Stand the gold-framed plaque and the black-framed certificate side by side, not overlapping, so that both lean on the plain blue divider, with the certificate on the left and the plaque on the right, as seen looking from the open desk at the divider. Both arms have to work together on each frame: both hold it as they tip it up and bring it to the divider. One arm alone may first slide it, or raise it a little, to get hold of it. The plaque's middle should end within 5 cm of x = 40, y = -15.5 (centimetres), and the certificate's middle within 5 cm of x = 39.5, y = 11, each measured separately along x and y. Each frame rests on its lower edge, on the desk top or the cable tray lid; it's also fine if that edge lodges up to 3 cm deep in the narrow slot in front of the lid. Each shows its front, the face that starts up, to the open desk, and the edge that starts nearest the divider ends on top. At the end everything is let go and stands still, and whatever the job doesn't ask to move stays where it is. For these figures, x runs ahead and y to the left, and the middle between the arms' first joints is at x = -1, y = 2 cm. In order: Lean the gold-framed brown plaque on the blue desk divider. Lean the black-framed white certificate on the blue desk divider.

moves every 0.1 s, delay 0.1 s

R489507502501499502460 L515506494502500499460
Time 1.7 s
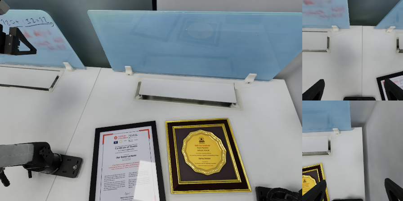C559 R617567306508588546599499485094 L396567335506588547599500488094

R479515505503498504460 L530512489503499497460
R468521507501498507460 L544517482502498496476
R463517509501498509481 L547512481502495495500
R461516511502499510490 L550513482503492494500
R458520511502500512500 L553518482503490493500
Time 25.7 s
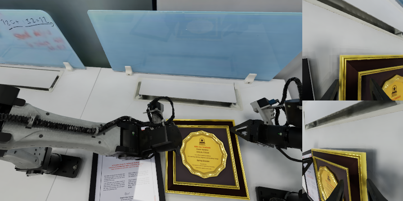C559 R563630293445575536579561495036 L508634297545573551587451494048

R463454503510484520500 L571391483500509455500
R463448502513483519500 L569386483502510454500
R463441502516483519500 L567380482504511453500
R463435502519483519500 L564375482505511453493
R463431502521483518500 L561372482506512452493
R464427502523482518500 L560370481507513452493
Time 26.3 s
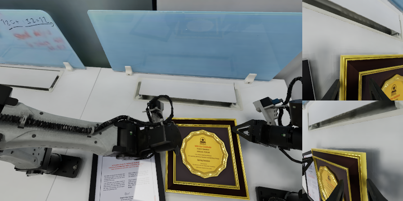C559 R563627293445573539579561498036 L507630298547571552586450491045

R465423501525482517500 L559369481508514453495
R467420501528482516500 L558368482510515453494
R468417500531482515500 L557367482511515454500
R469415501533481514500 L557366483512515456500
R470413501534481513500 L556366484513516457500
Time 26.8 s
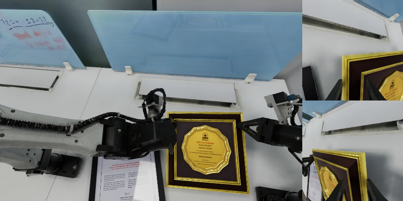C559 R563615294444565552579561510036 L507620299552565556584450480038

R472412503534480511500 L557364487514516459500
R475410504535481510500 L557362489515516460500
R478410506535481508500 L558358493517515461500
R481410507536482507500 L557355496518515461500
R481411508536482506500 L555354499519514461500
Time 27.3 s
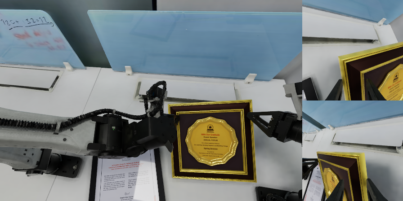C559 R565601298445552565580555524036 L509610301555557561583457466038

R480411508537481506500 L551355501520514461500
R479414507539479502500 L550359501523516464500
R478416506540478499500 L550363501526518468500
R476422504542475493500 L548370500531521473500
R475426502544473489500 L547376498534522477500
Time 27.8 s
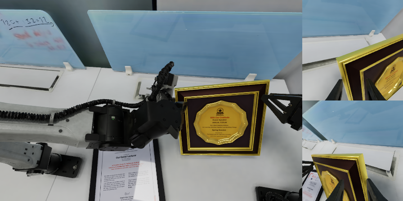C559 R570587305450538578585541535036 L514597307558546568581469451038

R475433501544472485500 L546384496536524481500
R475437500544471482500 L545390494537524484500
R475439501543471482500 L546394497536524485500
R475439503541472482500 L547399498534524485500
R477439508538474487500 L550401503529523481500
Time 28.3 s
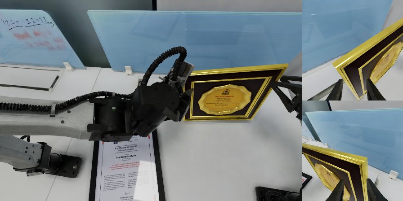C559 R575580313452525584588504548036 L518587316562532572575504434038

R478438512535475492500 L553402504526524477500
R479439515531475496500 L556405505521525474500
R478441516528475497500 L557407503518525473500
R477441516527475497500 L557408500516526472500
R475443516527475497500 L557409498516526472500
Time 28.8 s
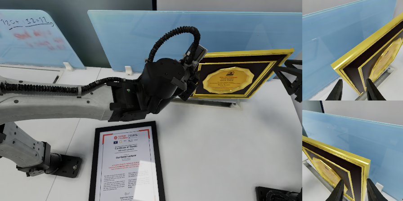C559 R581579325455521587588495547036 L525585330562525574572517433038

R474445511525476496500 L551411494514525473500
R473447507523478496500 L546412490513524474500
R468448497522477496500 L540412478513523474500
R465450492521476496500 L537412471513523475500
R464454488519476496500 L535415466512522475500
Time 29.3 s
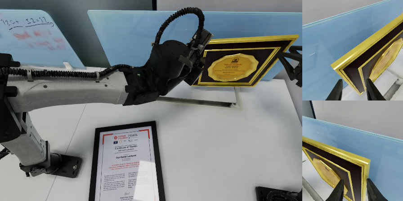C559 R586577334457516589589492545036 L530583341564522574572517432038

R464456487518476496500 L535416465512522475500
R463457487517477496500 L535417465512522475500
R463457487517477496500 L535417465512522476500
R463457488517477496500 L535417466512522475500
R463457488517477496500 L535417465512522475500
R464466484516477497500 L535421463511522476500
R464475481516477497500 L534426460511522476500
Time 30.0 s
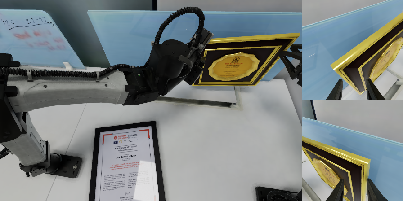C559 R586576334456514589589490545036 L530583341564522573572517432038

R465484478515477497500 L534430458511522477500
R465494475513478497500 L534435456510521478500
R465497476512478498500 L534443455510521478500
R464493477513478497500 L533452454510521480500
R464487480515478497500 L533459454509521481500
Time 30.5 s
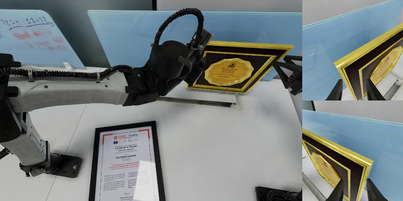C559 R586586331456518588589493545036 L530584340565521573571517432038

R465484482516478497500 L534463455509521481500
R466486485515478498500 L534466458508521482500
R466493488512478498500 L535471459508521484500
R467496492509479499500 L536474464507521486500
R468501496506479499500 L536477467506521488500
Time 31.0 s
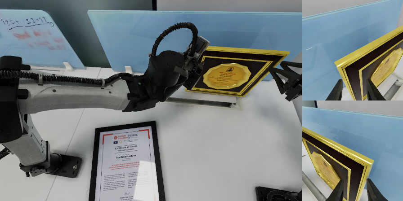C559 R586588331456512589588488546036 L529587340565517574573515433037

R471501500503481500500 L536478473505520489500
R472501504501482501500 L535481479504520491500
R473500508499483501500 L535484484503520492500
R475500511497484502500 L535488488503519494500
R476500514497484502500 L534489492502519495500
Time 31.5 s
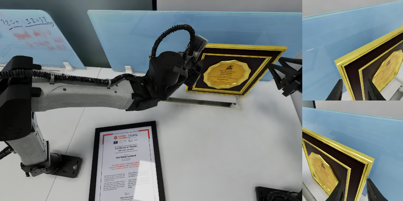C559 R586588335455510589588487546036 L530587343564513575574514434037

R477500515498485501500 L534490494502518496500
R478499517499486501500 L533492495502518497500
R478499517499487501500 L532493496503518497500
R479499516500487501500 L531494495503517498500
R479499515501488501500 L530494495503517498500
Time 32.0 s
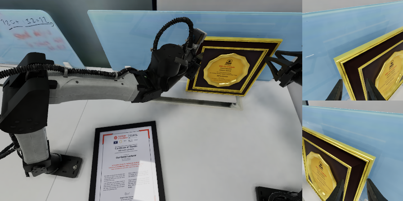C559 R588589344455512588588489547036 L532589353564512576575512434037

R479499514501489501500 L529494494503516498500
R480499514501489500500 L529494493502516498500
R479498509501489500500 L528492488502516498500
R478496504502489500500 L527491484502516498500
R477495500502489501500 L526489480503515498500
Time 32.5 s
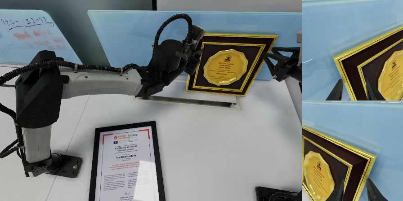C559 R589591349455513588588489547036 L532590358565512575574512434037

R477495500502489501500 L526489479503515498500
R477495500502489500500 L526489479503515498500
R477495499502489500500 L526489479503515498500
R478494498502489500500 L525488478502515498500
R477494498502489501500 L525488478502515498500
